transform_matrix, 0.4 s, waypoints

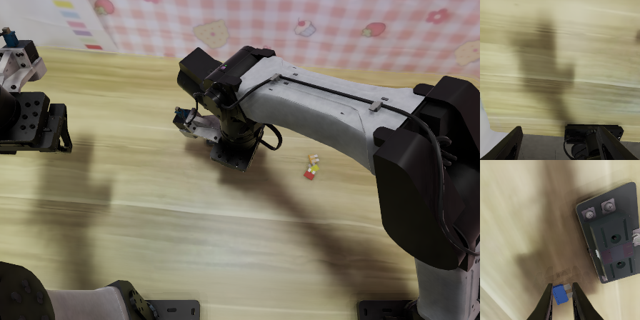R 286 65 34, 1 0 -100, 92 -38 1, 22. L 237 347 190, 0 1 -100, 0 -100 -1, 76. Camera 43 61 622, 37 0 -93, 0 -100 0
right matrix: 0.381 0.925 0.012 0.286 0.925 -0.381 0.005 0.065 0.009 0.009 -1.000 0.034; gripper: 0.022
left matrix: 1.000 0.004 -0.001 0.237 0.004 -1.000 0.007 0.347 -0.001 -0.007 -1.000 0.190; gripper: 0.076

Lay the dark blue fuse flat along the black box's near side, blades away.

right matrix: 0.376 0.927 -0.009 0.282 0.926 -0.376 -0.016 0.064 -0.018 -0.002 -1.000 0.015; gripper: 0.016
left matrix: 1.000 0.003 -0.002 0.237 0.003 -1.000 0.009 0.347 -0.002 -0.009 -1.000 0.190
